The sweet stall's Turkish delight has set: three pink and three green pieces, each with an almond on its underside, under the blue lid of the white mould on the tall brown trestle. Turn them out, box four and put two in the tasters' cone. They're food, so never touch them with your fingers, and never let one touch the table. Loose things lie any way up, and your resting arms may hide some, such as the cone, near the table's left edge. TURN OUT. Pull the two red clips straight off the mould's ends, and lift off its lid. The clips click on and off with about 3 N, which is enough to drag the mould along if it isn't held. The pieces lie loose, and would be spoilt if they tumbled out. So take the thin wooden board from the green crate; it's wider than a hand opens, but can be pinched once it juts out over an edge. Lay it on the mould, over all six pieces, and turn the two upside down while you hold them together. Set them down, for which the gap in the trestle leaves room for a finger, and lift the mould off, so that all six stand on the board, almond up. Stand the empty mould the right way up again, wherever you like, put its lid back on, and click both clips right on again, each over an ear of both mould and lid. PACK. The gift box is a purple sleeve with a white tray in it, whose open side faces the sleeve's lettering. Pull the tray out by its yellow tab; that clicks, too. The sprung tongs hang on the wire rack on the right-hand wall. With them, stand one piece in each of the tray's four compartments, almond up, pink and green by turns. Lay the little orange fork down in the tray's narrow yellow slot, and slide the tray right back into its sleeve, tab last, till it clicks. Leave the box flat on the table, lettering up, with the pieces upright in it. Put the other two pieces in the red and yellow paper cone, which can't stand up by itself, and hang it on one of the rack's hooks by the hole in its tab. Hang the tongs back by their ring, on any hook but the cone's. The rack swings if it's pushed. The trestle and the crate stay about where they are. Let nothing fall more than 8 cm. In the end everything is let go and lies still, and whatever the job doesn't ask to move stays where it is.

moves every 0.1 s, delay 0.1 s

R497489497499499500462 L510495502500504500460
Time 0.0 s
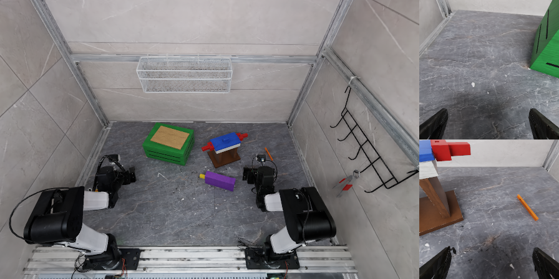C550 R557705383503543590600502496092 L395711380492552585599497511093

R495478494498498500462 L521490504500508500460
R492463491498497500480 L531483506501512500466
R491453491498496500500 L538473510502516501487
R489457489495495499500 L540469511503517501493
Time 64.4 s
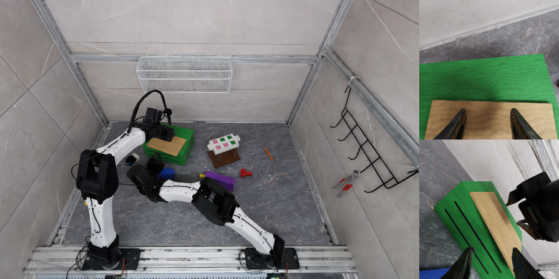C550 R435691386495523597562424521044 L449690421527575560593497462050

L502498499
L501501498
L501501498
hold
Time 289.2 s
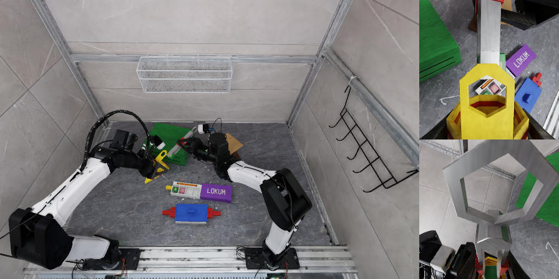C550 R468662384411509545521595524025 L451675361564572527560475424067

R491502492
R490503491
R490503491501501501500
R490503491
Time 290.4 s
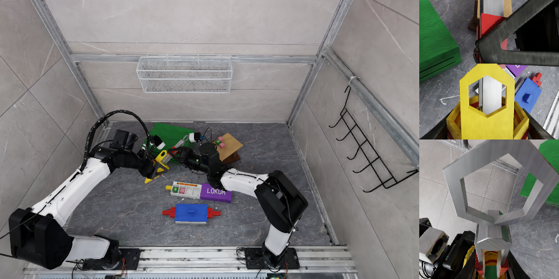C550 R460666375410509544521595525025 L451675361564572527560475424067

R500502500
hold
hold
R500501500500499500514
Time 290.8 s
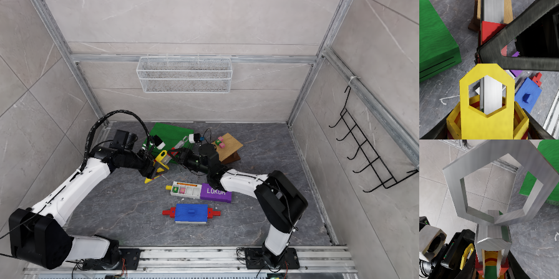C550 R460667375410509544522595524025 L451675361564572527560475424067

R500501500500499500505
hold
R500500500500499500495
hold
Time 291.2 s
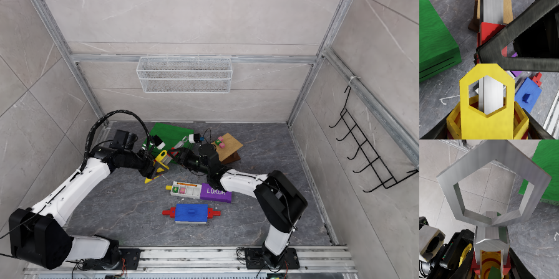C550 R460667375411509544522595524032 L451675361564572527560475424067

hold
hold
hold
hold
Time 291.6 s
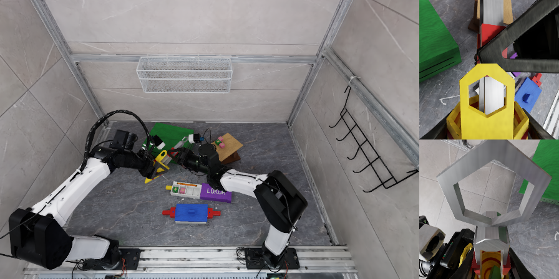C550 R459667374410509543521595524032 L451675361564572527560475424067

hold
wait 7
R505499505499500499500
R510499509498499499500
R510499508
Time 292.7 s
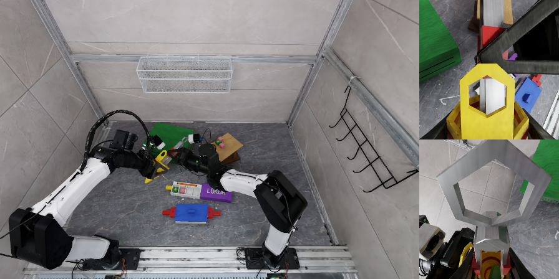C550 R460667375410509542521595524032 L451675361564572527560475424067

R510496509
R507494506
R506492506
R506487508501500501500
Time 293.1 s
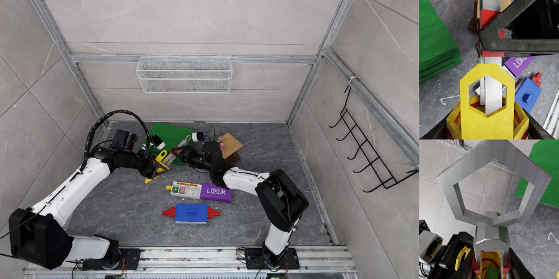C550 R463668378410511542522595522032 L451675361564572527560474424067

R508484512502502501500
R505485509
R503488505
R501491501
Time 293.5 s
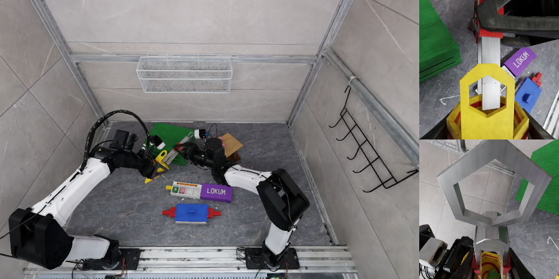C550 R465666380410509543521595523032 L451675361564572527560474424067

R500493500
R501493500
R501492500
R500492500
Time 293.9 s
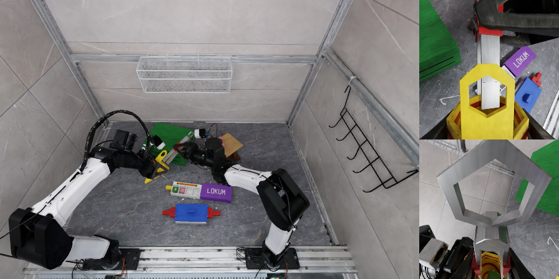C550 R465666381410510543522595523032 L451675361564572527560474424067

R501492500
R501493500
R501494499
R501494499
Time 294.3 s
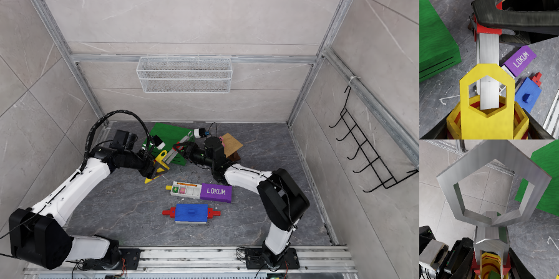C550 R465666381410511543522595522032 L451675361564572527560474424067

R501494499
R501495500
R500498500
hold
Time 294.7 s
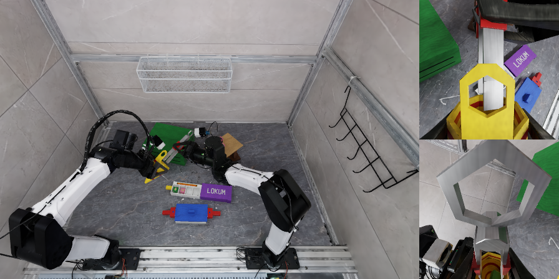C550 R465664381410510543522595523032 L451675361564572527560474424067

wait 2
R509495510
R518490519
R526488525502500499500
R527489525502500497500
